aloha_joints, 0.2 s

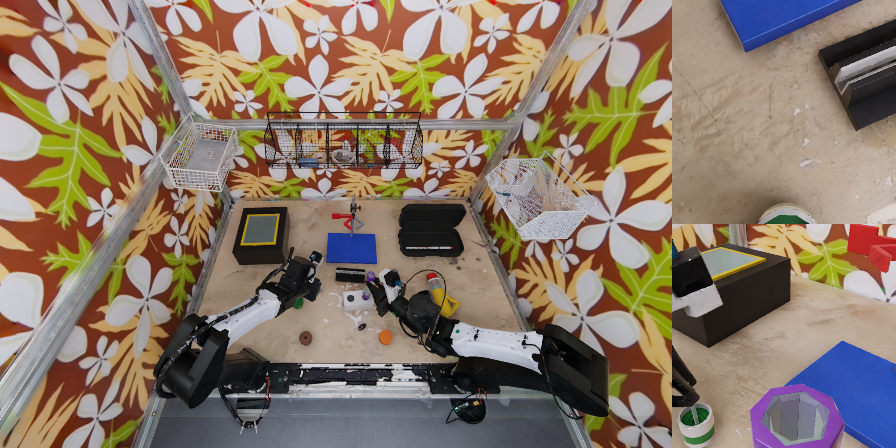R joints 56 65 17 41 16 3, 233 -39 174, 75 64 -14, 65 -76 -1, 19. L joints -29 74 33 -9 0 0, 288 144 69, 56 -32 -76, -49 -87 0, 22. Camera -125 60 896, 63 1 -78, 0 -100 -1
[-0.515, 1.287, 0.581, -0.150, -0.002, -0.005, 0.24, 0.973, 1.141, 0.289, 0.710, 0.273, 0.047, 0.20]

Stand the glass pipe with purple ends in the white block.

[-0.515, 1.288, 0.581, -0.150, -0.002, -0.002, 0.23, 0.976, 1.157, 0.293, 0.694, 0.278, 0.042, 0.06]
